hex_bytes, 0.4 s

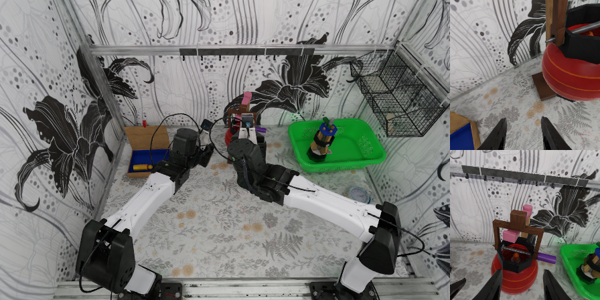R 65 552 511, 5 16 99, 100 -6 -4, 45. L -67 659 564, 34 46 82, 86 20 -47, 36. Camera 919, 0 78 63, 100 0 0

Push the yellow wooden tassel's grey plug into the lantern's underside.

8BB6B688A7058838667FF5C065C7DD6DE67394A9EA
